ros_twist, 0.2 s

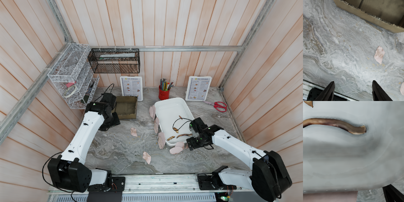R 202 -224 54, 17 -1 -99, 24 -97 5, 93. L 267 284 193, 23 11 -97, 40 -91 -1, 58. Camera -110 52 879, 63 0 -78, -1 -100 -1

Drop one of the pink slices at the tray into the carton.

right_twist: {linear: {x: 0.001, y: 0.002, z: -0.041}, angular: {x: 0.04, y: -0.03, z: -0.01}}
right_gripper: {position: 0.094}
left_twist: {linear: {x: 0.000, y: 0.000, z: 0.000}, angular: {x: 0.00, y: 0.00, z: 0.00}}
left_gripper: {position: 0.059}
